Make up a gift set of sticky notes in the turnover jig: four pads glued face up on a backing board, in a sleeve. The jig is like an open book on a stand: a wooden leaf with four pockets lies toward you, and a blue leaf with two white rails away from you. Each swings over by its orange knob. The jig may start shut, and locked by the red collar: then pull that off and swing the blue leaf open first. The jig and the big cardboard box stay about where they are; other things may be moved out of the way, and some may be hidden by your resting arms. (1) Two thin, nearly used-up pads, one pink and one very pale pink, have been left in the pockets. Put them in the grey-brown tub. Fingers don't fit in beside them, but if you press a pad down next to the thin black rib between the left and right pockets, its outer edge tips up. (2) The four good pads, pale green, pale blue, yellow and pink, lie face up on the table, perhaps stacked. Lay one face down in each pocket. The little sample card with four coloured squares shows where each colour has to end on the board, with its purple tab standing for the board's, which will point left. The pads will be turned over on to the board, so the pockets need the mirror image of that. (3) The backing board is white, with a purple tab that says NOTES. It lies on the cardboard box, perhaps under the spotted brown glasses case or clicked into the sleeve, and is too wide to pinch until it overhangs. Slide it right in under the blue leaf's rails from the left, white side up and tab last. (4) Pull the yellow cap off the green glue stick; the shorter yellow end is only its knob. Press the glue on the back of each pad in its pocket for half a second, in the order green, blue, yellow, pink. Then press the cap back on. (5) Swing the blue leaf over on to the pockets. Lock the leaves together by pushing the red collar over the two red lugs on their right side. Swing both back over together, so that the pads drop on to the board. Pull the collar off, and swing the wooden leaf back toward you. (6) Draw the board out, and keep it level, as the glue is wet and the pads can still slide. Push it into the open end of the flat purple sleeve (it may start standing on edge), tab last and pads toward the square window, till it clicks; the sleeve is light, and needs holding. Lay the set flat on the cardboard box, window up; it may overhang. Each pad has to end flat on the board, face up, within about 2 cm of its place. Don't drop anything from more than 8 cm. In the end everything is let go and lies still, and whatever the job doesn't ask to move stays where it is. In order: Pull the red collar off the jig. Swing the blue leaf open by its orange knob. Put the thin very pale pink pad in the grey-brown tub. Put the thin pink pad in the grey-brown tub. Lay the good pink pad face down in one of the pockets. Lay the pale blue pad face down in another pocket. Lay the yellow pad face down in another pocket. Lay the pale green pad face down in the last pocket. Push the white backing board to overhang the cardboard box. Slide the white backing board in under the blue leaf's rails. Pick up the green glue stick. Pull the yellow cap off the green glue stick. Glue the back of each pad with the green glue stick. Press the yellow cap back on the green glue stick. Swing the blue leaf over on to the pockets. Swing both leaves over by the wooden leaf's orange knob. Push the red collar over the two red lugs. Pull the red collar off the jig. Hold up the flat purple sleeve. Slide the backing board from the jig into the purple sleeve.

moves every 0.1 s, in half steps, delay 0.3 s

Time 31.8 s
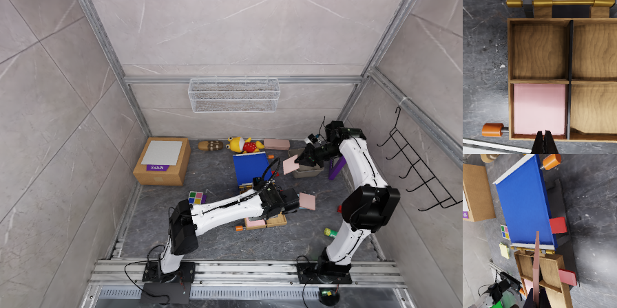C550 R571665378437575521573566484003 L525681327495593537599501512000

R615580594477548477497
R599588569478544480497
R585588551479538481497
R553590525479528487497
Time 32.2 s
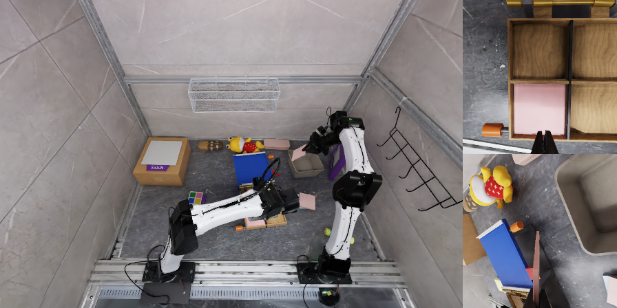C550 R588672399450582529574557464003 L525681327495593537599501512000

R533584524488522489497
R511596521494514492497
R502586531505510491497
R498550541516508491497
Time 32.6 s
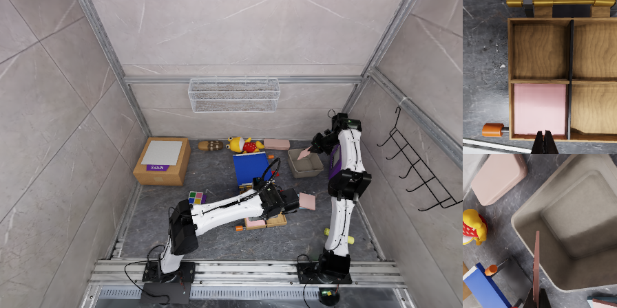C550 R599684408460587529571549449003 L525681327495593537599501512000

R499524547522506490497
R497500540521504489497
R495484527516502491497
R494480522514502491521
